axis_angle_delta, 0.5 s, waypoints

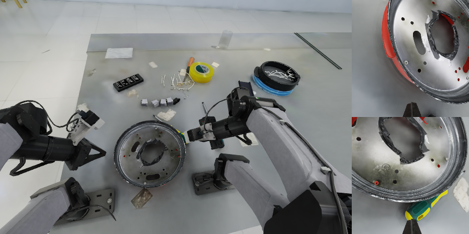R 135 -145 96, 21 63 -74, 93 10 35, 0. L 125 153 96, 11 -65 -75, -70 -59 40, 0. Camera -80 1 555, 55 -18 -81, -19 -98 9

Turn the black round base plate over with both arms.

right position: 0.0 0.1 -0.1; rotation: 0.85 0.48 -0.20 1.0
left position: -0.2 -0.1 -0.2; rotation: -0.04 0.96 0.26 1.0
